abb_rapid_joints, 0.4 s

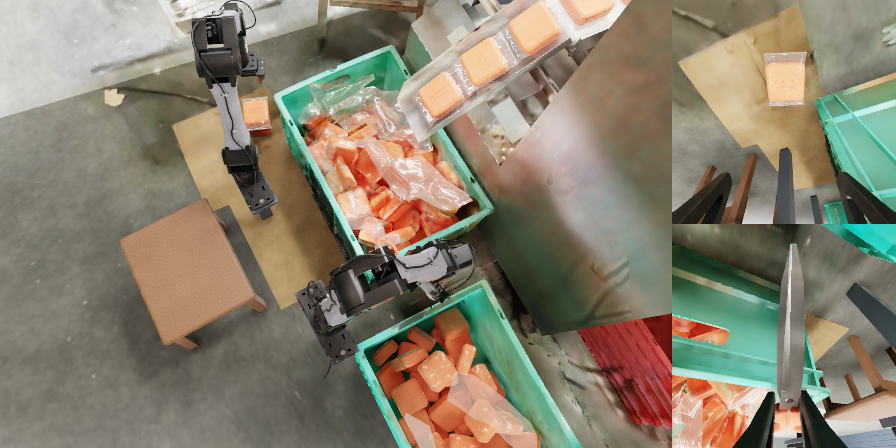R joints -6 99 54 -53 -15 62, 241 -203 354, -13 29 -95, -93 -36 1, 22. L joints 66 114 69 -49 1 0, 126 526 325, -4 -8 -100, 92 -40 0, 91. Camera -36 -352 1662, 13 25 -96, 88 -48 0
T_ROB_R: MoveAbsJ [-6.1,99.0,53.7,-53.4,-15.3,61.8], vmax, fine, tool0;
T_ROB_R: g_MoveTo 21.8;
T_ROB_L: MoveAbsJ [66.4,114.0,68.9,-49.2,0.6,-0.4], vmax, fine, tool0;
T_ROB_L: g_MoveTo 91.4;

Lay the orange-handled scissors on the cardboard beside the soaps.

T_ROB_R: MoveAbsJ [-5.9,95.0,57.2,-59.7,-15.6,64.7], vmax, fine, tool0;
T_ROB_R: g_MoveTo 0.0;
T_ROB_L: MoveAbsJ [62.2,101.9,70.8,-63.1,1.0,-5.4], vmax, fine, tool0;
T_ROB_L: g_MoveTo 92.0;
